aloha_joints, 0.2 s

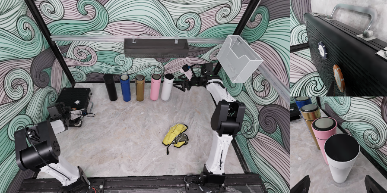R joints -4 125 111 -36 -54 -44, 541 -219 215, 46 77 -44, 86 -51 0, 83. L joints 26 98 44 16 12 99, 406 465 80, 79 16 -60, -58 -12 -80, 14. Camera -94 21 828, 64 -3 -77, -2 -100 2
[0.448, 1.705, 0.764, 0.283, 0.203, 1.732, 0.14, -0.078, 2.185, 1.932, -0.628, -0.950, -0.764, 0.84]

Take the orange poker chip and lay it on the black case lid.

[0.460, 1.636, 0.693, 0.253, 0.205, 1.719, 0.14, -0.082, 2.182, 1.937, -0.638, -0.942, -0.765, 0.85]
